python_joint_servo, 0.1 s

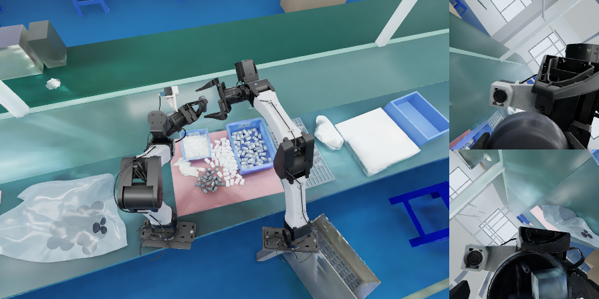R joints 25 124 122 -46 -62 84, 403 129 267, -11 93 -34, -60 -33 -73, 95. L joints 5 89 39 61 52 -63, 406 134 262, 68 -72 12, -50 -34 80, 60. Camera -151 32 940, 48 1 -88, 7 -100 2
right.servo_j([0.443, 2.172, 2.136, -0.805, -1.091, 1.471])
right.gripper.move(0.095)
left.servo_j([0.094, 1.554, 0.682, 1.072, 0.900, -1.094])
left.gripper.move(0.060)

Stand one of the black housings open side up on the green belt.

right.servo_j([0.444, 2.186, 2.144, -0.810, -1.092, 1.470])
left.gripper.move(0.048)
